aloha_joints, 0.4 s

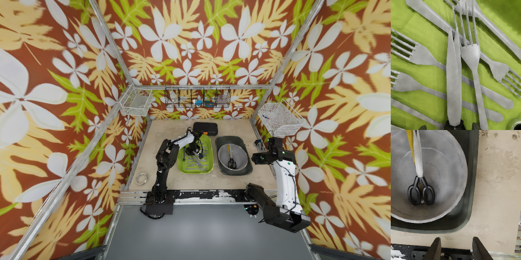R joints -17 55 64 -79 -8 -21, 185 -335 204, 36 3 -93, 8 -100 0, 35. L joints -34 120 91 -64 6 110, 310 77 37, -11 -6 -99, -59 81 2, 50. Camera -119 64 893, 63 0 -78, -1 -100 0
[-0.586, 2.101, 1.595, -1.114, 0.110, 1.924, 0.54, -0.300, 0.967, 1.117, -1.375, -0.148, -0.358, 0.37]

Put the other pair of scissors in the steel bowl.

[-0.592, 2.109, 1.516, -1.016, 0.112, 1.901, 0.55, -0.300, 0.967, 1.117, -1.375, -0.148, -0.358, 0.37]
